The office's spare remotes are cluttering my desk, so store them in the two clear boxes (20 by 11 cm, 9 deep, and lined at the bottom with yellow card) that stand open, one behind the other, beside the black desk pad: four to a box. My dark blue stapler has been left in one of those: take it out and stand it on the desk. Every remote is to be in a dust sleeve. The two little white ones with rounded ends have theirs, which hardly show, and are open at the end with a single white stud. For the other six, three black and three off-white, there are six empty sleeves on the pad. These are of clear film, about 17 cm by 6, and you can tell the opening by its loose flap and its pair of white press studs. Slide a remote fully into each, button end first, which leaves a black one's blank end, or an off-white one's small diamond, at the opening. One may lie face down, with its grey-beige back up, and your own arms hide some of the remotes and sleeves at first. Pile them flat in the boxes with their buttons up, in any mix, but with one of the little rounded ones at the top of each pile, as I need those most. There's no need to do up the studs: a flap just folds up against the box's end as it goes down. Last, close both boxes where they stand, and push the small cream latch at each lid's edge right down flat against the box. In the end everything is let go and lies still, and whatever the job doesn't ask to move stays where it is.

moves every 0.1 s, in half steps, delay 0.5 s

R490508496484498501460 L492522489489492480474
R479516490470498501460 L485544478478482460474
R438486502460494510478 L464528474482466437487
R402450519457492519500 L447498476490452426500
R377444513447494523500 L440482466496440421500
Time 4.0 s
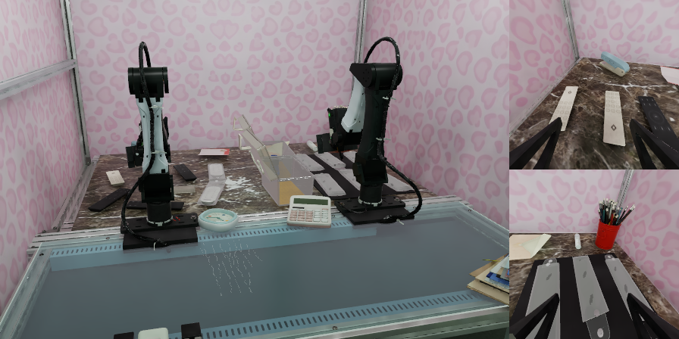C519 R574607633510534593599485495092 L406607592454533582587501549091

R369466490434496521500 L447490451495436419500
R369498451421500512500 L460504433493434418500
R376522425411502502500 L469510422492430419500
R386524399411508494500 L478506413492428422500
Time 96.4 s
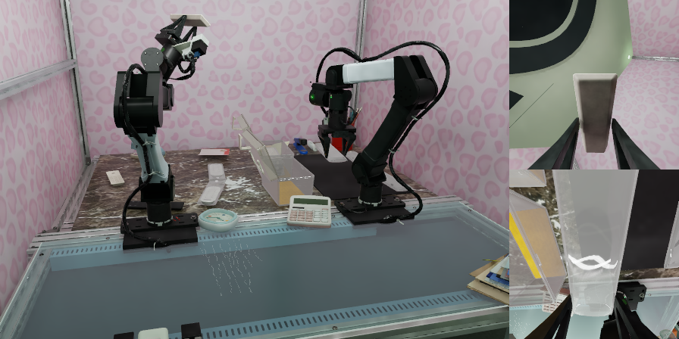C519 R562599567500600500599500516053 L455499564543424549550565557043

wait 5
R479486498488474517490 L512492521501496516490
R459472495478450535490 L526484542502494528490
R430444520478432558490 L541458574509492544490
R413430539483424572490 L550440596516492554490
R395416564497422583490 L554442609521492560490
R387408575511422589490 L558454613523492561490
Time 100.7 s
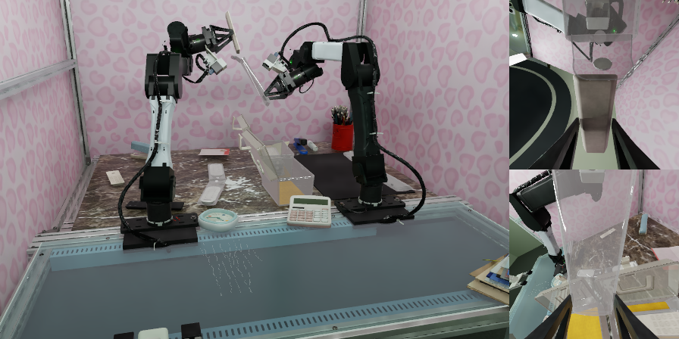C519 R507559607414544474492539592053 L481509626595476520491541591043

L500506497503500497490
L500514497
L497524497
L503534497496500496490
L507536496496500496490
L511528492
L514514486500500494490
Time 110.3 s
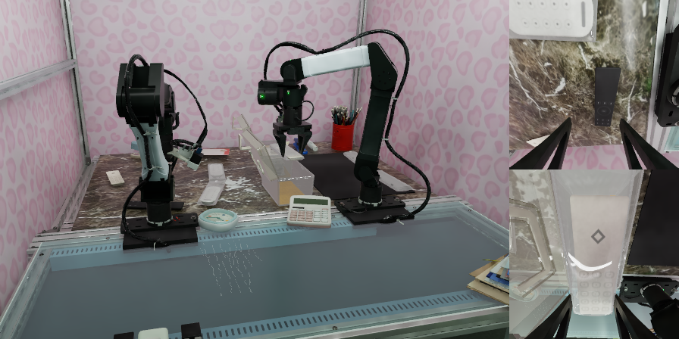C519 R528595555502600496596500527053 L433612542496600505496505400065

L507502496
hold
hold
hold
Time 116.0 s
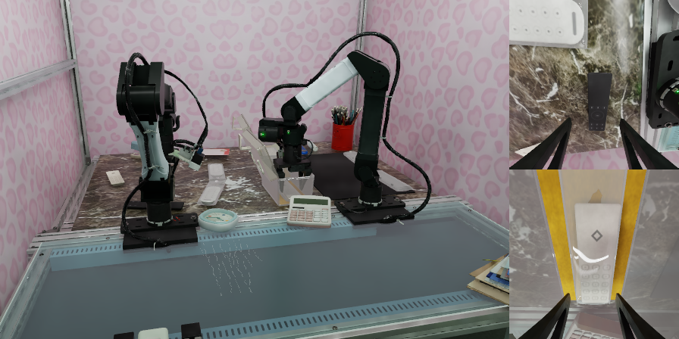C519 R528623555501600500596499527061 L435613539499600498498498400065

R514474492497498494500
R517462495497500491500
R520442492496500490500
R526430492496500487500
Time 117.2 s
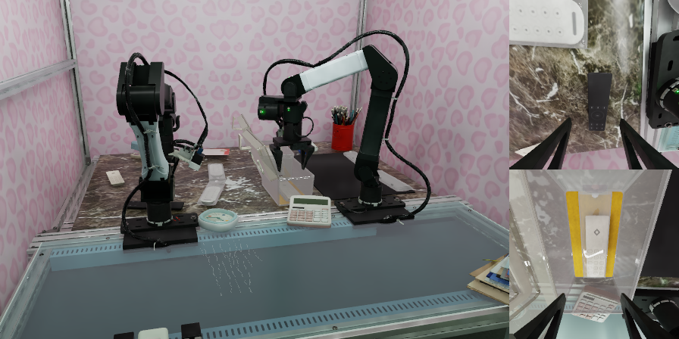C519 R527602557499600500596501529074 L435613539499600498498498400065

R630504583497478497500
R639508569497476497500
R646516546496476496500
R649520529494474497500
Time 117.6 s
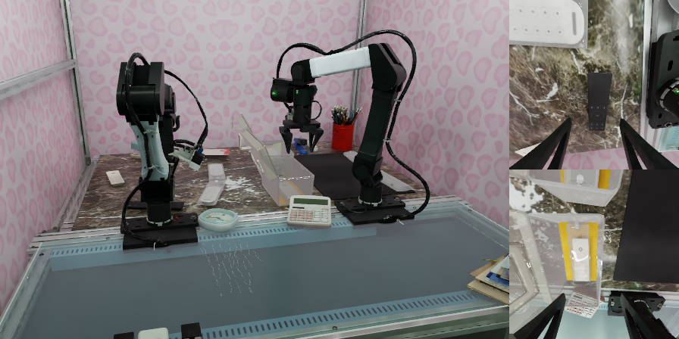C519 R540596575499600501596501528074 L435613539499600498498498400065

R653524509494474497500
R653524500497474497500
R652526479497474497500
R648526466499474499500
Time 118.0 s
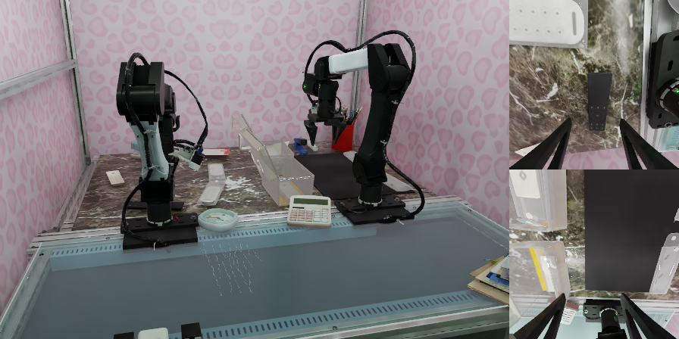C519 R563595591499600503596500527074 L435613539499600498498498400065

R641532448499476499500
R636538436499478499500
R595540440496484501500
R556538452494490503500
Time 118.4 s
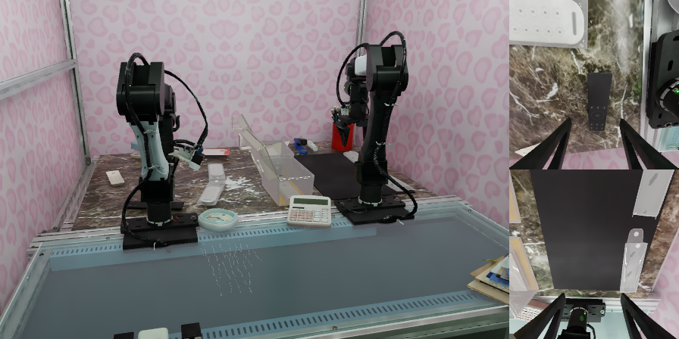C519 R590598592501600502596499528074 L435613539499600498498498400065

R522532468496492504500
R510526473494498506500
R503520480494500506500
R499514487496498504500
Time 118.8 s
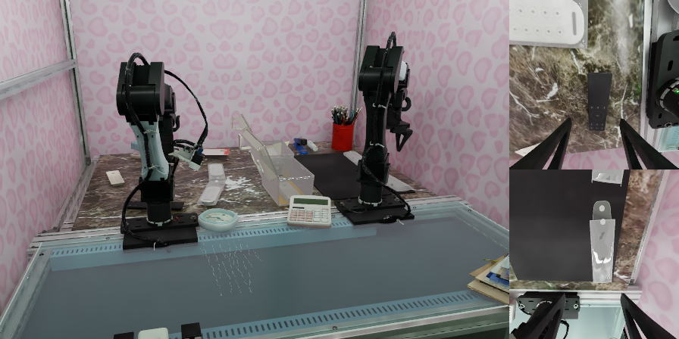C519 R614602583502600502597498526074 L435613539499600498498498400065

R493514490496498504500
R492514489494498506500
R492514489494500506500
R492514489494500506500
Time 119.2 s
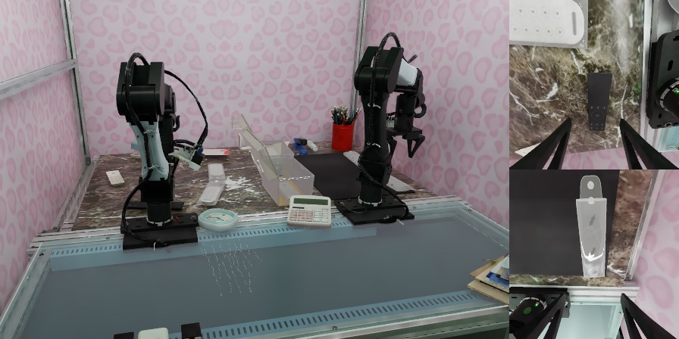C519 R618604579502600501596498528074 L435613539499600498498498400065

R493512490496500504500
R496508493
R497506497
hold
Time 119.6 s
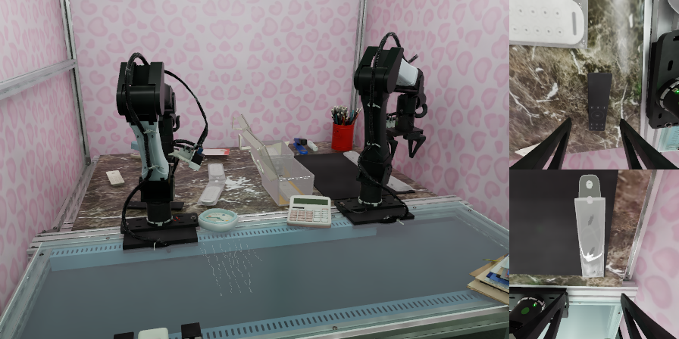C519 R618604579502600501596498529074 L435613539499600498498498400065

hold
hold
hold
R508516509504498499500 L498514510506502500500
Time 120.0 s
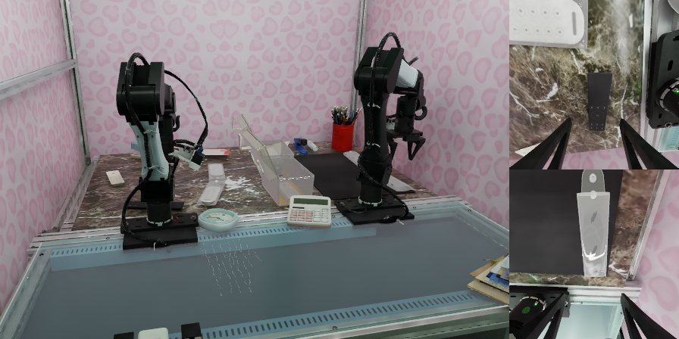C519 R617606578501600500596499529074 L435613539499600498498498400065

R515528519509496495500 L497528520511502500500
R519554520510496493500 L497554514510504499500
R519572520510494493500 L496568510510504499500
R515578513507496496500 L497566503504504499500
R511576509506496497500 L499556501503502497500
R510556510506498497500 L498538507503502497500
R507544510506500497500 L500526508503500497500
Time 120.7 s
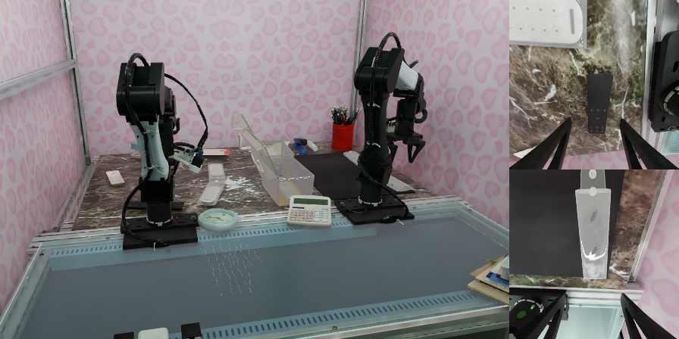C519 R618610578501600500595499530074 L435617539499600499497499400065

R505528509504500499500 L501516507
R501520504 L503512503
R501510504 L501506501
R501504504 L503504503
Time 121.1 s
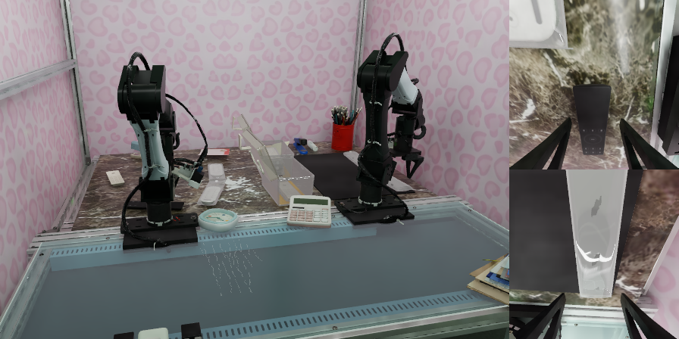C519 R618624577500600499595501531074 L435627537499600498496498400065

R503500506 L503502503
R501500504 L503502503
hold
hold
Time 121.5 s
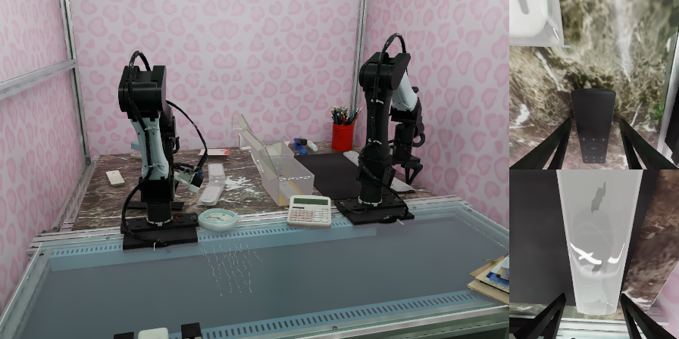C519 R617628577500600499595500531074 L435629537499600499496499400065

hold
hold
hold
hold
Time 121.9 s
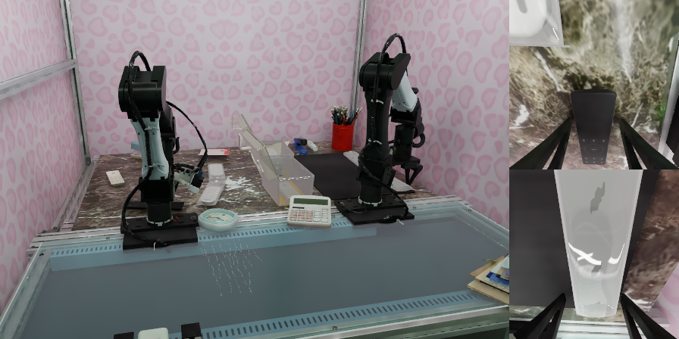C519 R618628577501600500595499531074 L435629537499600499496499400065

hold
R500500500499500501460 L500500500497500500460
R500500500499500501460 L500500500499500501460
R500500500499500501460 L499498501499500501460
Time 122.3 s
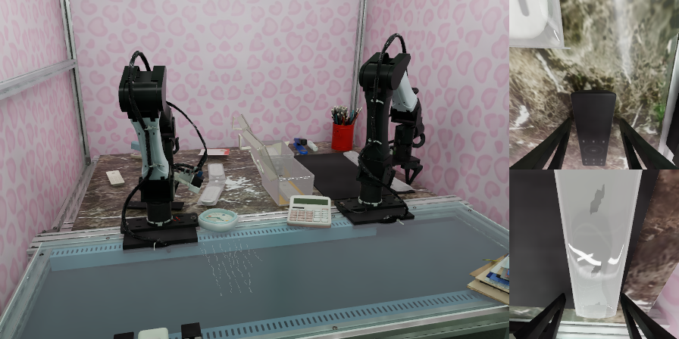C519 R618628577500600501595500531074 L435630537500600499496499400065

R500500500499500501460 L499498501499500501460
R501498501500500500460 L499498501499500501460
R501498501500500500460 L499498501500500500460
R492482491493500501490 L499480490494498503490
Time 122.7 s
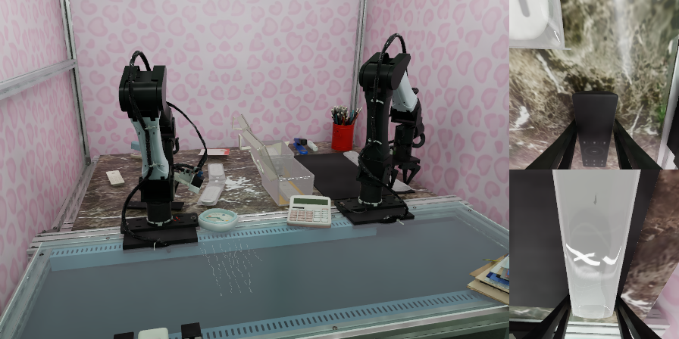C519 R618628577500600501595500531054 L435630537500600499496499400045

R483466480487502504490 L499464482489496503490
R484422498490504484490 L493422515501484510490
R491384522497508462490 L483386560518472519490
R476366567518504441490 L484366604535462522490
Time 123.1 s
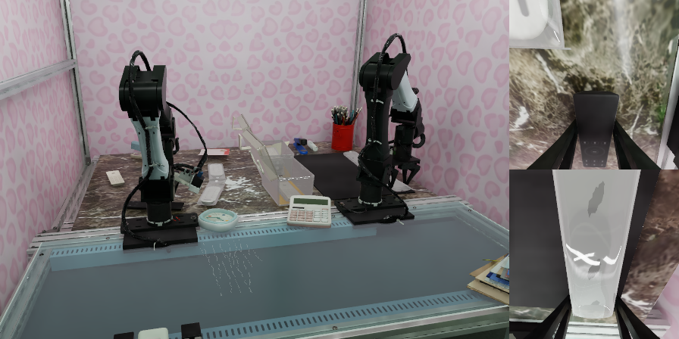C519 R618628577500600501595500531054 L435630537500600499496499400045

R460368591534506431490 L485364620542456524490
R429392599549506439490 L492372621543452519490
R416404603565508446490 L497376624545448518490
R400412598579512463490 L507374629552446511490
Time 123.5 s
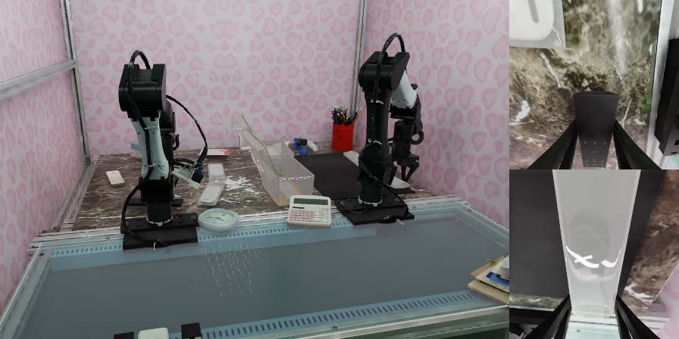C519 R615620579504600497594497533054 L435621539498600499500499400045

R389414598591512476490 L514370633556444507490
R374418585596512496490 L524366632562442498490
R363422573599510511490 L531362634567442494490
R355430548596510527490 L541358630570440486490
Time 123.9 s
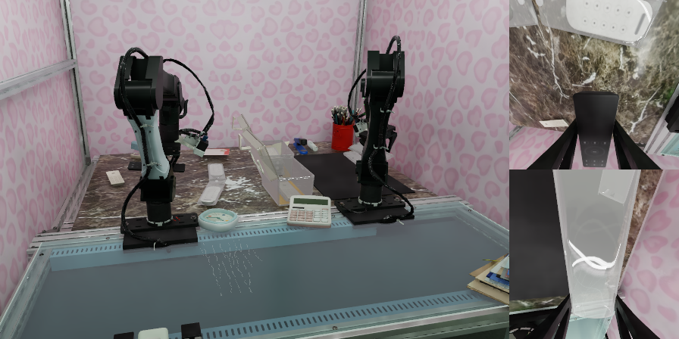C519 R600604593530594517584466542054 L435601559488598518517520404045

R351434532593510539490 L548352631575440480490
R347436511587508553490 L558346627580440471490
R344438497581506564490 L564342622583440465490
R348444477571504571490 L573338613584440455490
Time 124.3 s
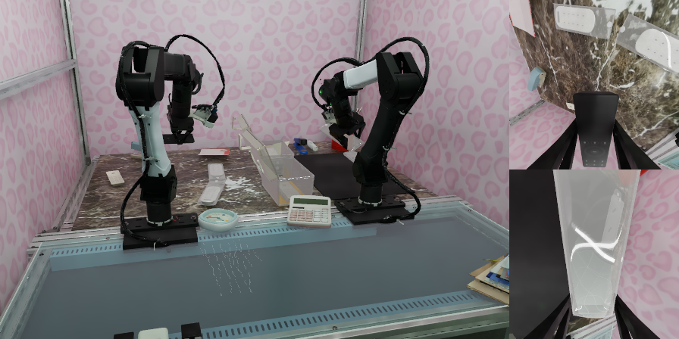C519 R576596604532579551577446534054 L441584579481591537537542417045

R349446464562500576490 L580334606586440448490
R387450469548502562490 L587330594586442437490
R424456481534504547490 L592326584589442428490
R459458495525508534490 L596326566588444418490
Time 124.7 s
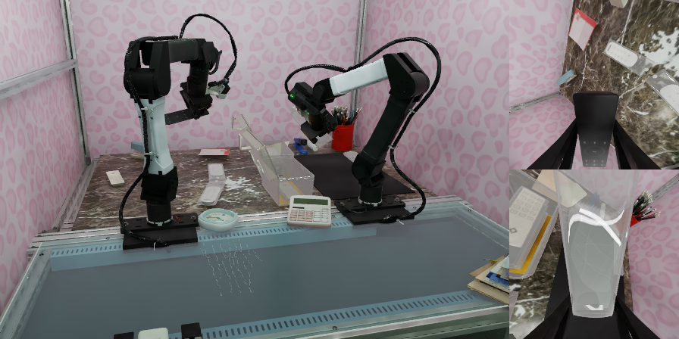C519 R549593603514562577583450525054 L452567596479579557559557442045

R475464499519508526490 L598328553587446411490
R486466503517508520490 L597334535584450403490
R491468505515508519490 L596340522581452397490
R496466507515510519490 L590356505574458398490
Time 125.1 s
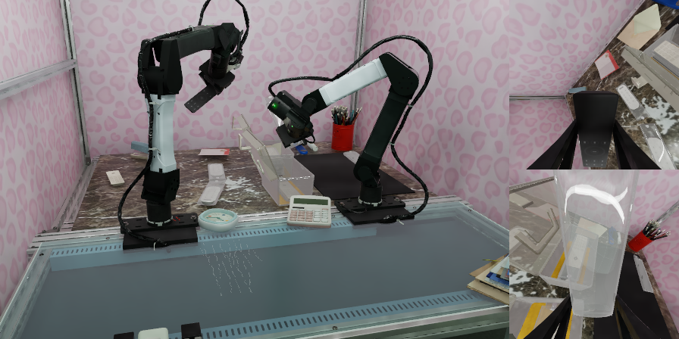C519 R528591595493548587590466527054 L469549610481563575581553476045

R496468507514510517490 L586370492569464401490
R497468508514510517490 L561414489551474426490
R497468508514508517490 L538448491536482448490
R498472507511508514490 L506470500526484469490
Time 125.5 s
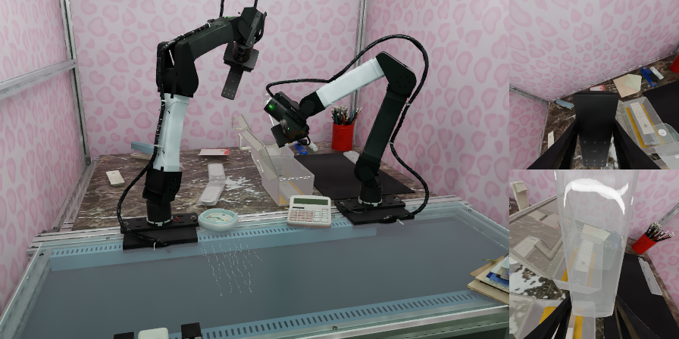C519 R525591594491546588591468526054 L490532617485543589598521506045

R498478504510506510490 L487484507519486482490
R501486501506504506490 L477468502517486483490
R499486501506502506490 L477450497517490483490
R499488501504502504490 L476440492519490482490
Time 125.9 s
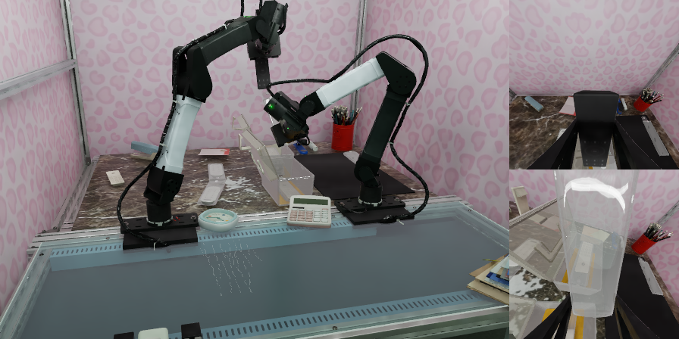C519 R525589594491544589593471524054 L506524615490529595598487515045

R499488501 L475440494519490485490
R500490500 L476442492519492485490
R500490500 L476440492519492485490
R500494500 L476446495517492486490
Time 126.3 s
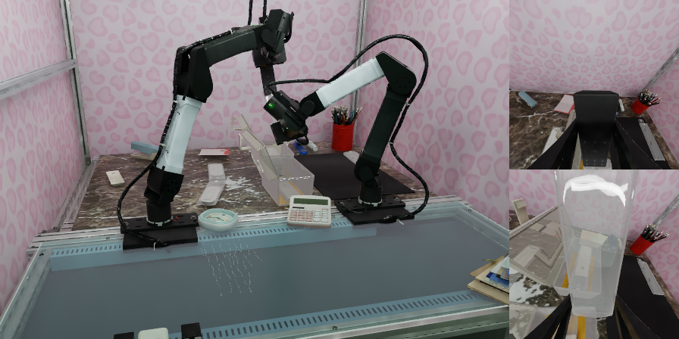C519 R525588595492541591594473521054 L508530617487529595597486517045

L479454498514492489490
L486468500510492493490
R500508500494498497490 L496486498504498496490
R500508500494498497490 L504494499
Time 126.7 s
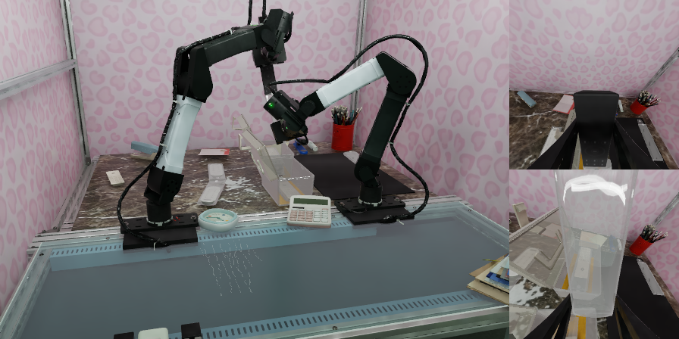C519 R525587595492540591594474520054 L507528616488528595597484517045

R499508499494498497490 L507498499
R499508499494496497490 L506498497
R496506498 L506500497
R496506498 L504500499
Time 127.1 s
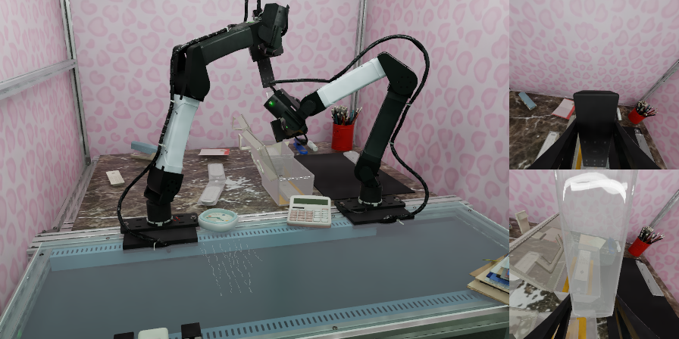C519 R525586595492538592595475519054 L504523617484522596595478521045

R496504498 L504500499
hold
hold
hold
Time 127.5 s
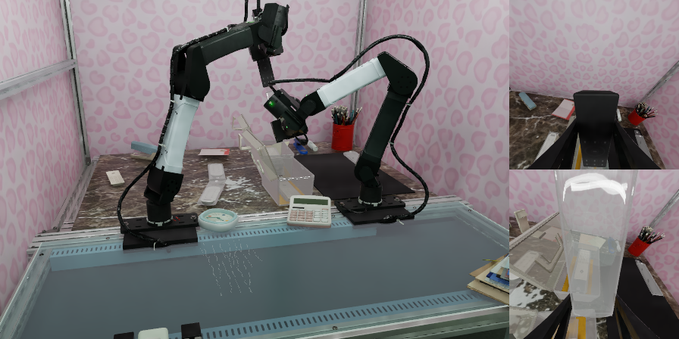C519 R525586595492539592595474519054 L504522617484521596595478521045

hold
hold
hold
hold
